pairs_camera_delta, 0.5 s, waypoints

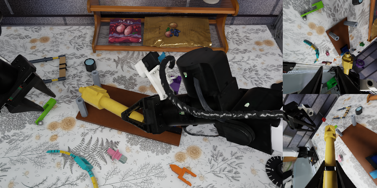R -21 43 477, -83 12 54, 53 -12 84, 26. L -209 13 485, 43 42 80, 63 -78 7, 37. Camera 590, 1 -59 -81

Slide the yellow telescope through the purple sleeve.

R: position x=+32 y=+38 z=-4 rotation rx=+14.0 ry=-7.7 rz=-14.2 grip=-26 | L: position x=+11 y=+2 z=+0 rotation rx=+4.1 ry=+9.4 rz=+11.5 grip=+16
